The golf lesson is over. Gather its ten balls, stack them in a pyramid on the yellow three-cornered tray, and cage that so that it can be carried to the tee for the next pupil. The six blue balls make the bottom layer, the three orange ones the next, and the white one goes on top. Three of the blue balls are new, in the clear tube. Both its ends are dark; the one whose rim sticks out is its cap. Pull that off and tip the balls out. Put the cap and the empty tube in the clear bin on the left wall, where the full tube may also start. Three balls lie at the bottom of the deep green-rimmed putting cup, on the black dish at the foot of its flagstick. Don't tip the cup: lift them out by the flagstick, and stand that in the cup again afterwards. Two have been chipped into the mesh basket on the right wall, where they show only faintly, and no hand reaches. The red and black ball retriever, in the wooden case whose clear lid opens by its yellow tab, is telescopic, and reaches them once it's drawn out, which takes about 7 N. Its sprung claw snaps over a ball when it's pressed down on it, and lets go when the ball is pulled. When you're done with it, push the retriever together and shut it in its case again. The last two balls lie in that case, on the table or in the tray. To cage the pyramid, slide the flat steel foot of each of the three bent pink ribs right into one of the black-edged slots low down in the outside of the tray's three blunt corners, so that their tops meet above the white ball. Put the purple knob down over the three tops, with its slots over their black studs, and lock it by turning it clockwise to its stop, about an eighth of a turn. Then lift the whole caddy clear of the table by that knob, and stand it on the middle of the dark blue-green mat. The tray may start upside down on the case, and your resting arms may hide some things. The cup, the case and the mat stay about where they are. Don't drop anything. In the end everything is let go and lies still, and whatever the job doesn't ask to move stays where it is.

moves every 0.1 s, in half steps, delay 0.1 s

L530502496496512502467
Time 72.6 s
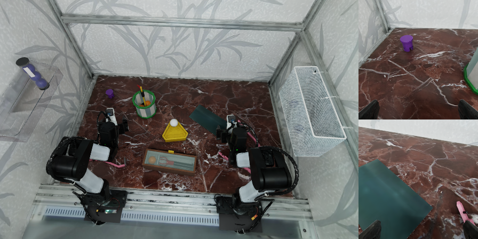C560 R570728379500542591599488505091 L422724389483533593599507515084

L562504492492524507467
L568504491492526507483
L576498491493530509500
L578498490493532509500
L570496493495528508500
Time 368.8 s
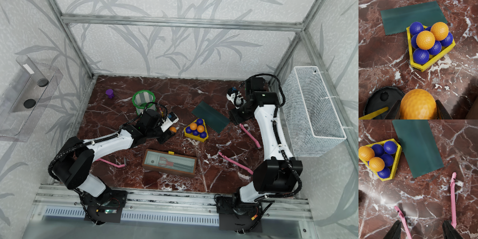C560 R568692368486594531590499544044 L502717365563568537553498415038

R496500496 L540494523491482517500
L561484534493482517500
L546482525497486510500
L542488527495486510500
L541496535493484513500
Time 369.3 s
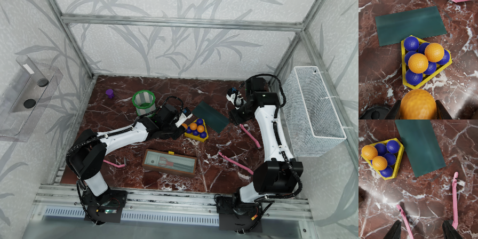C560 R568692367486594530590499544044 L514715369556574537556498417038

L559494546493484515500
L542494533497486510500
L540498529495486512500
L539506535493484515500
L552506548493482515500
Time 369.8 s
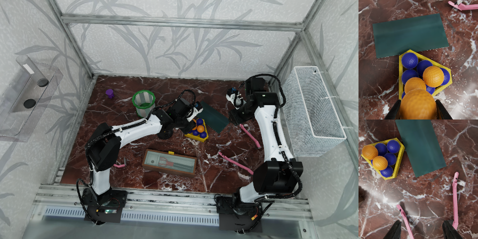C560 R568692367486594530590499544044 L526714376551578537560499420038

L543522541493484513500
L526532528493486513500
L514536521495488512500
L503524516497490510500
L497520512498492506500
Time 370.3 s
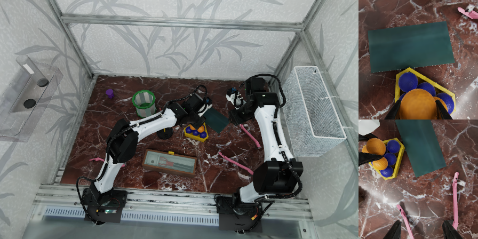C560 R568692367486594530590499544044 L534720382545582536564499423038

L495518508500492504500
L495518508502494502500
L495524508502494502500
L495524508502494504500
L497524510502494504500
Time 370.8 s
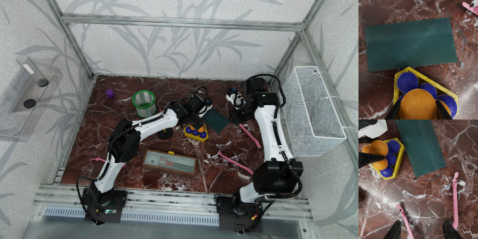C560 R568692367486594530590499544044 L534722382544583536564499423038

L497524510504494502500
L497526510504494502500
L497524510504494502500
L497518508504494502500
L497516508502494502500
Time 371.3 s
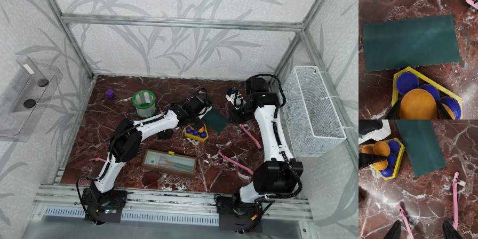C560 R568692367486594530590499544044 L534724382544582536565499424038

L494516506502494502500
L494514506502494504500
L494514506502496504500
L494514504
L494512502
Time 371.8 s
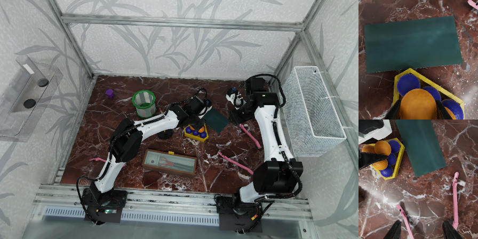C560 R568692367486594530590499544044 L534725383544581538566500424038

L494512500
L494510496
L496510496
L496510494
L496508494
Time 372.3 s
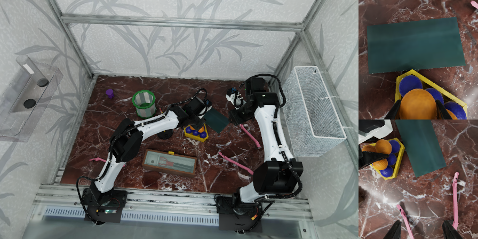C560 R568692367486594530590499544044 L534725384544581539566501425038

L496508494
L496508494
L496508494
L496508494
L496508496
L496508496
L496502494484496499500
L494496494472494496500
L494492496461492491500
L493490492455492487500
L493492492453490485500
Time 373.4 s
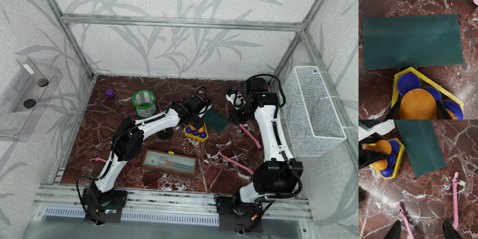C560 R568692367486594530590499544044 L534726383543585530569491428038

L496494494453490483500
L496496496453488483500
L496498496453488483500
L498494496465492486500
L498488494477496490500
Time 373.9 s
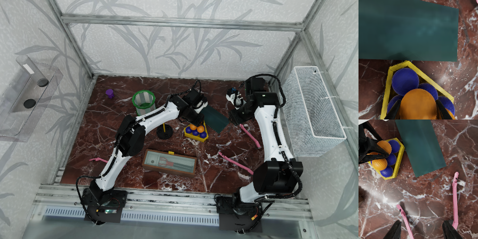C560 R568692367486594530590499544044 L533729383547587511573468439038

L502482494489500493500
L504480496493500492500
L504478500495500492500
L504478502497500492500
L504478502500500494500
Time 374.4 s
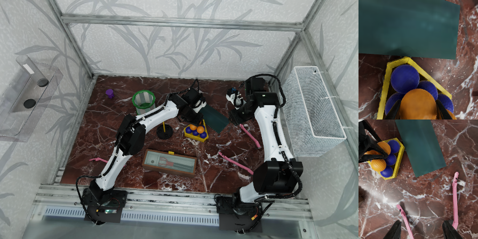C560 R568692367486594530590499544044 L533729382548587507573465441038

L504480504
L504482504
L504484506
L505484508
L505486510
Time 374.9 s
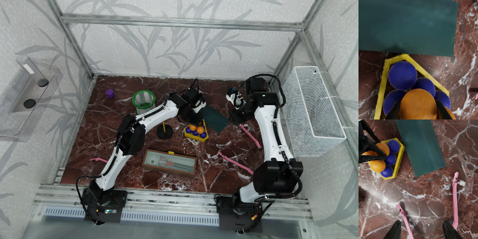C560 R568692367486594530590499544044 L532728381548587505573463442038

L505486510
L505486510
L505488508
L505488508
L503490508
L503490508
L503490508
L502492506
L502492506
L502492504
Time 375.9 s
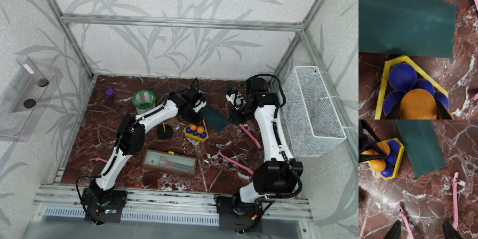C560 R568692367486594530590499544044 L533728382549587506572463442038

L500494502
L500494502
L500496502
L500496500
L500496500
L500496500
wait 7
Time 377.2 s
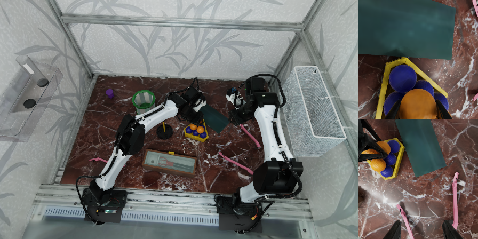C560 R568692367486594530590499544044 L533727382550587507572463441038

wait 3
L500508498
L500514500
L500514498
L498522498
L498528496
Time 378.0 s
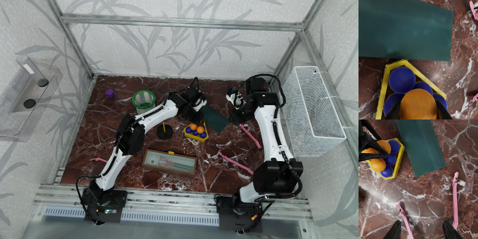C560 R568692367486594530590499544044 L534727383551586508572463441038

L496528494
L496524494
L496520494
L496518494
L496516494
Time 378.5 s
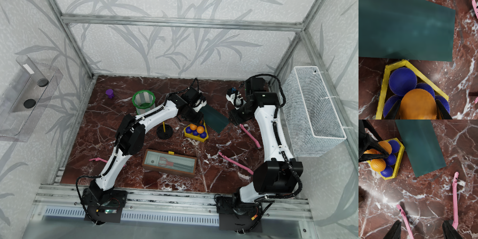C560 R568692367486594530590499544044 L534728383551586508572463441038

L498514494
L498510496
L498508498
L500506498
L498506496
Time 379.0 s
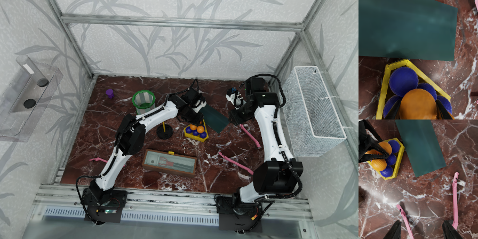C560 R568692367486594530590499544044 L533729383550586508572463441038

L498506496
L498506496
L498506496
L498506496
L498506498
L498506498
L498506498
L500506498498500500514
L498506498498500500508
L498506496
L498506496
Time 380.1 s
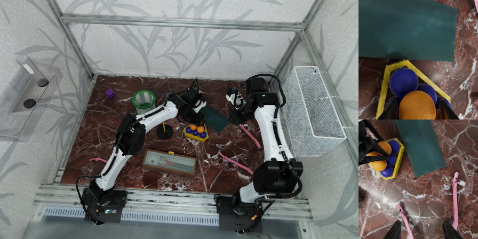C560 R568692367486594530590499544044 L534729383551586508572463441046

L498504494
L496504494
L496504494
L488484499
L480464501
L470426494498500504500
L463388491500500506500
L452388477507500510500
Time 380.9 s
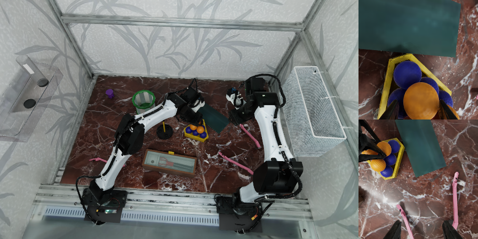C560 R568692367486594530590499544044 L529726381546589504574464444046

L442398472515500511500
L427426463517498517500
L444458476515498515500
L448474478517498517500
L446480476519498517500
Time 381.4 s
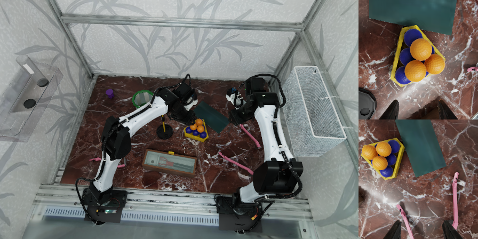C560 R568692367486594530590499544044 L517713374539592508578472444046

L437476464521498519500
L459464481523500510500
L459458487525498508500
L449466490527498510500
L432476481525496514500
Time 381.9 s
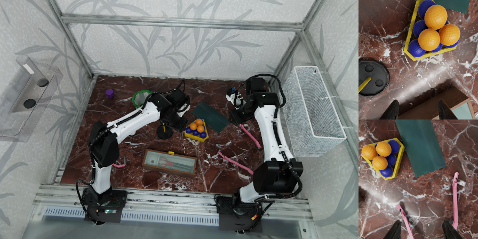C560 R568692367486594530590499544044 L504712365528595513581484444046

L455474493525498508500
L454474505524498504500
L447484512522500502500
L428492509520500505500
L447486518520500503500
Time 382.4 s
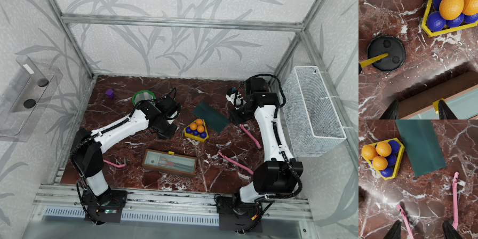C560 R568692367486594530590499544044 L490712358520596518582493444046

L446486530522500498500
L444494534520502499500
L428504533518500499500
L450496532516502499500
L454498533518504497500
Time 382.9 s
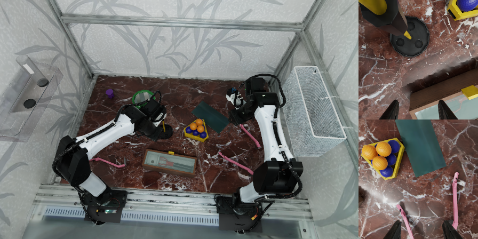C560 R568692367486594530590499544044 L475714358517596521584497446046

L452504535516506495500
L434514537516504497500
L454506535514504497500
L460506535516508495500
L458512535516508495500
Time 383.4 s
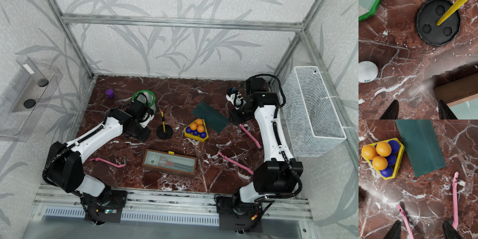C560 R568692367486594530590499544044 L461720360516596522584499446046

L444520536514506495500
L456512535514506497500
L471506536516508495500
L476502536518510495500
L476502534516508495500
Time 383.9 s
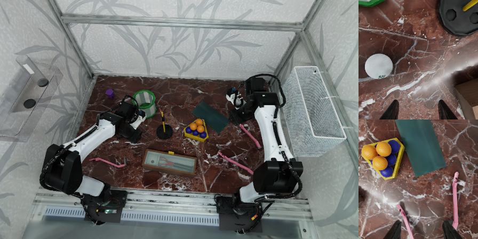C560 R568692367486594530590499544044 L451725361516596522585499447046

L478500534516506497500
L486498533516506497500
L490496531514506497500
L492494531514506497500
L492494531514504497500
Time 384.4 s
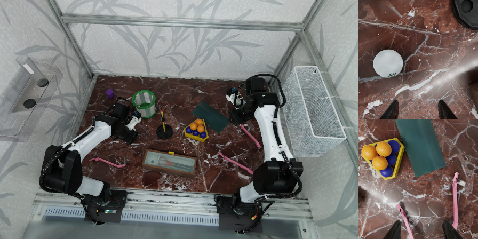C560 R568692367486594530590499544044 L446728362516596523584499446046

L490496529512504497500
L490496527512504497500
L494494528512504497500
L500492526512504497500
L504490526512502497500
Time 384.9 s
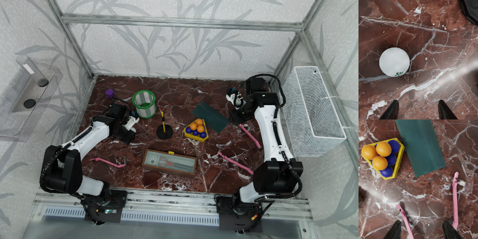C560 R568692367486594530590499544044 L444729363517596524584499445046

L504488526512502497500
L504488524510502497500
L504488524510502497500
L504488522510502499500
L503490518508500499500
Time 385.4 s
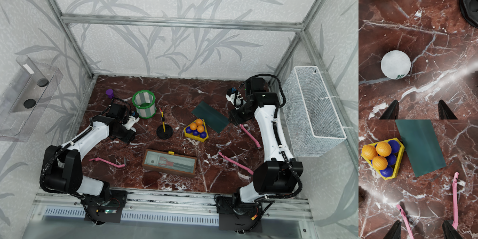C560 R568692367486594530590499544044 L444729365518595526583500445046

L503492514
L501494510
L500494506
L500494504
L500496504
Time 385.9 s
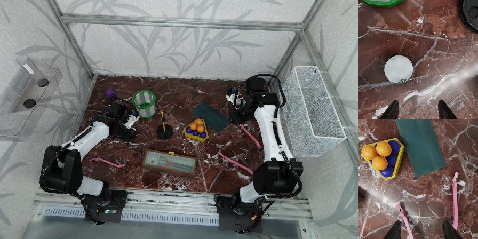C560 R568692367486594530590499544044 L444728366518594528583501444046

hold
hold
hold
hold
L489516521500500500512
L481528539500500500512
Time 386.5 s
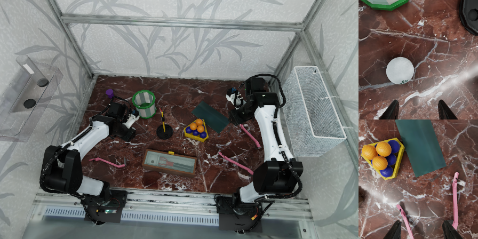C560 R568692367486594530590499544044 L444728367518594528583501445051

L477534550500500500507
L487538541
L500534530
L506530524502506498500
L505526518
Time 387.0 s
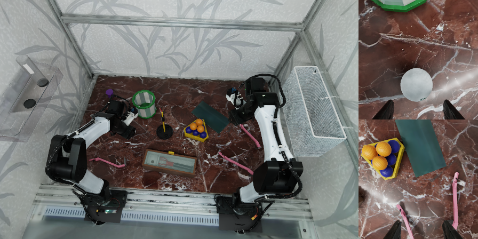C560 R568692367486594530590499544044 L441734374516595528584502445057

L505524514
L505522510
L505524508
L506526506
L506528504
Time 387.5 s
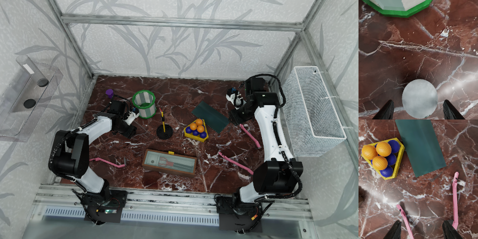C560 R568692367486594530590499544044 L442737376516594530583503445057

L506528500
L506524496
L504520494
L503518490
L503518488494502498500
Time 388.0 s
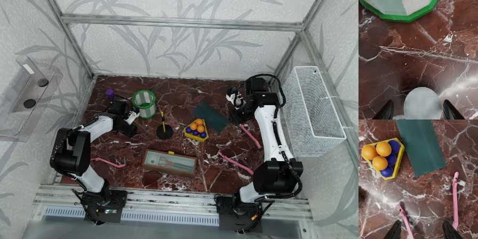C560 R568692367486594530590499544044 L442738378517594531583503445057

L503520488494502498500
L503520488494502498500
L503518488494502498500
L503512488
L501506492
L502504494
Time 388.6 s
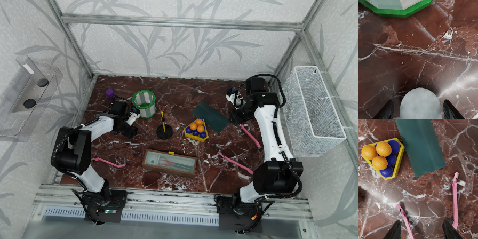C560 R568692367486594530590499544044 L442740377517594528583502444057

L500502496
hold
hold
hold
L500500500500498500495
L500500500500498500495
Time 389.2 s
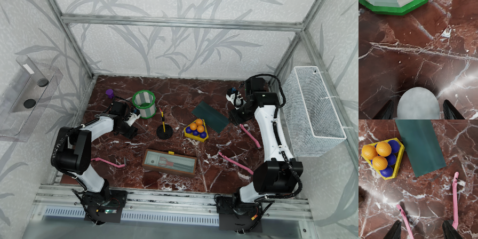C560 R568692367486594530590499544044 L442741376518594528583501444056

L500500500500498500490
L500500500500500500490
L500500500500500500490
L500500500500500500490
L500500500500498500490
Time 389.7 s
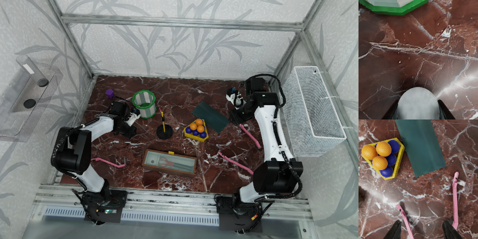C560 R568692367486594530590499544044 L442741376518594528583501444042

L500500500500500500495
L500500500500500500495
L502462500500498500495
L506424498502500498505
L541402487504498496500
